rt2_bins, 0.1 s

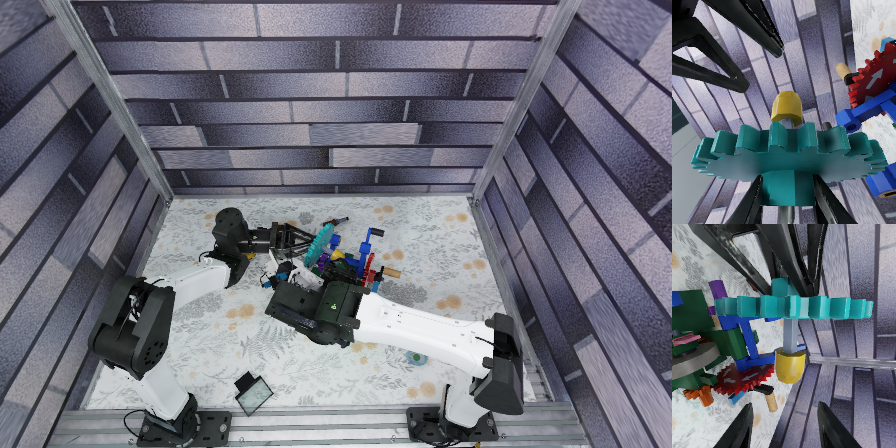R 251 -47 289, 87 -16 -46, 38 -35 85, 48. L 336 14 280, -5 -100 2, 30 -4 -95, 36. Camera -115 -36 903, 63 -1 -78, -2 -100 0

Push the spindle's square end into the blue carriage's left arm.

0 128 128 128 128 128 128 126 128 128 128 128 128 128 255
